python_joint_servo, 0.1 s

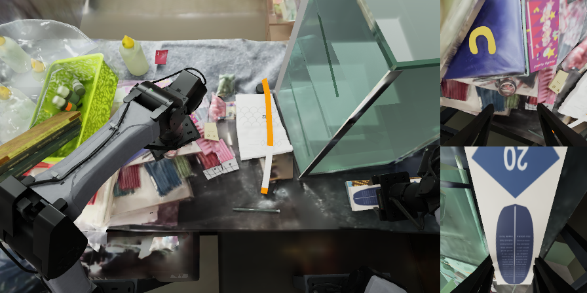R joints -27 71 44 -50 -7 58, 218 -388 68, 25 3 -97, -96 -11 -25, 55. L joints -34 114 101 -71 -9 -63, 353 111 115, 18 9 -98, 49 -87 1, 70. Camera 69 -2 762, 39 0 -92, -2 -100 -1
right.servo_j([-0.472, 1.237, 0.769, -0.881, -0.125, 1.011])
right.gripper.move(0.055)
left.servo_j([-0.592, 1.983, 1.756, -1.232, -0.162, -1.101])
left.gripper.move(0.070)

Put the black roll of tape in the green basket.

right.servo_j([-0.454, 1.275, 0.726, -0.800, -0.120, 1.028])
right.gripper.move(0.014)
left.servo_j([-0.569, 2.021, 1.726, -1.223, -0.158, -1.084])
left.gripper.move(0.069)
